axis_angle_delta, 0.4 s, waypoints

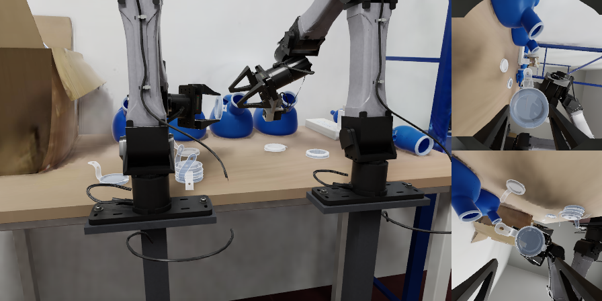R 328 -18 169, 9 90 -43, -95 -5 -30, 90. L 323 44 143, 45 -88 -13, 12 -8 99, 62. Camera -577 173 276, 95 -17 -26, -17 -98 0

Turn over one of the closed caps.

right position: 0.0 0.0 0.0; rotation: -0.13 -0.99 -0.03 0.1; gripper: 9.0
left position: 0.4 -1.7 1.9; rotation: -0.88 -0.43 0.20 5.5; gripper: 4.9
